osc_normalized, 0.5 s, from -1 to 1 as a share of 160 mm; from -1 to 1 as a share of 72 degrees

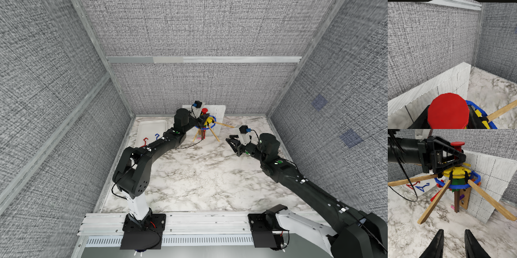R 332 -117 252, 71 66 -27, 68 -73 0, 27. L 484 1 287, 70 -71 -8, -71 -71 0, 41. Camera -57 67 796, 64 0 -77, 0 -100 0

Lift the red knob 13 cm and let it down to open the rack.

[-0.420, -0.692, 0.001, -0.122, 0.230, -0.279, 0.43, -0.222, 0.275, 0.128, 0.021, 0.020, -0.032, 0.09]
